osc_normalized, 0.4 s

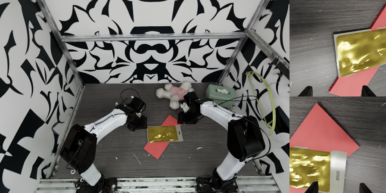R 332 -179 80, 14 21 -97, 10 -97 -20, 49. L 289 75 110, 16 -33 -93, -6 -94 32, 56. Camera -115 60 883, 63 -1 -77, -2 -100 -1

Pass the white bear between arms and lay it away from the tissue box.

[0.501, 0.099, 0.051, -0.214, -0.517, -0.303, -0.89, 0.262, 0.017, 0.212, -0.025, -0.442, -0.383, -0.66]
